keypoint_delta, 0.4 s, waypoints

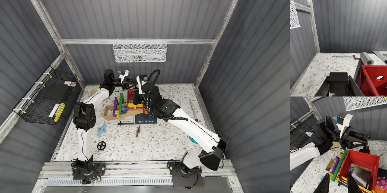R -65 507 440, -58 35 74, 81 35 47, 28. L -76 604 614, 100 2 2, 2 0 -100, 27. Camera 894, -1 78 63, 100 1 0

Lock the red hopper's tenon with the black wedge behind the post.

R500500501496499496503502500 L499509500500500527501500473
